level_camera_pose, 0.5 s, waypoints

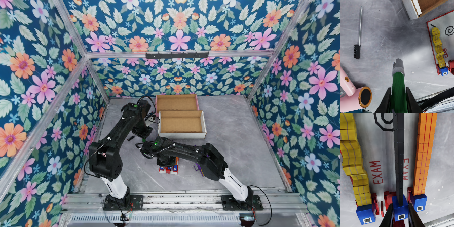R -17 870 294, 21 98 0, 97 -21 -12, 21. L -165 758 417, 0 100 0, 87 0 -50, 20. Camera 910, -1 79 61, 100 2 0
R496718324521598500597479488021 L459689354500600500587500450020

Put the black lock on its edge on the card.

R494716324524597506597476489000 L459689354500600500587500450000
